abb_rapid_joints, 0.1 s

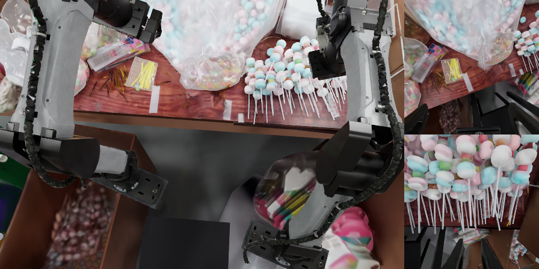R joints 13 114 109 -71 10 -18, 430 -157 173, 26 -11 -96, 47 -86 23, 22. L joints 13 78 99 -84 7 12, 279 273 315, 47 -2 -88, -1 -100 1, 93. Camera -65 -25 814, 32 14 -94, 40 -92 0
T_ROB_R: MoveAbsJ [13.3,114.4,109.3,-71.4,9.7,-17.5], vmax, fine, tool0;
T_ROB_R: g_MoveTo 22.4;
T_ROB_L: MoveAbsJ [12.9,77.8,99.0,-84.0,6.8,11.8], vmax, fine, tool0;
T_ROB_L: g_MoveTo 93.2;

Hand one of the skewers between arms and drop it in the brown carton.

T_ROB_R: MoveAbsJ [14.2,116.6,110.7,-71.0,10.9,-18.9], vmax, fine, tool0;
T_ROB_R: g_MoveTo 22.1;
